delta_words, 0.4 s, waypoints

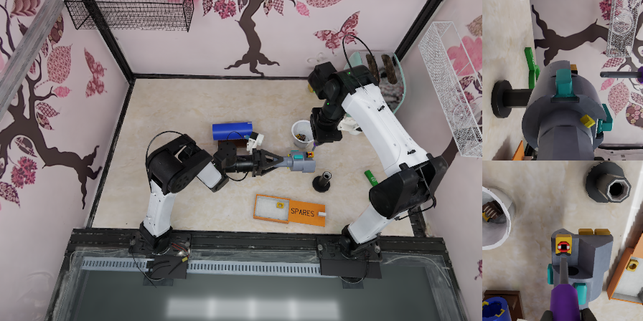R 219 648 406, -1 100 4, 4 4 -100, 18. L 110 760 386, 100 4 6, 4 -100 -4, 34. Camera 875, -2 89 46, 100 2 0

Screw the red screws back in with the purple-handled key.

R right 4 up 3 near 3 tipaway 1 tipleft 1 close 18 L up 2 tipaway 1 tipright 1 close 34
